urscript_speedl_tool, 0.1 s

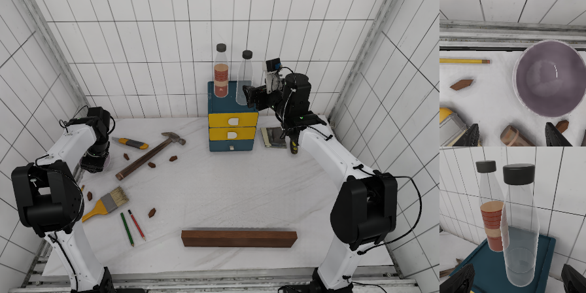R 120 460 646, -45 13 88, 89 1 45, 84. L -452 687 501, -46 88 14, 0 -16 99, 60. Camera 805, 0 77 64, 100 0 0

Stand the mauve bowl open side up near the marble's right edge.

speedl(in_tool([0.000, 0.000, 0.000, 0.00, 0.00, 0.00]), a=5) # right
rq_move(25) # right
speedl(in_tool([0.000, 0.008, -0.006, 0.00, 0.00, 0.00]), a=5) # left
rq_move(93) # left
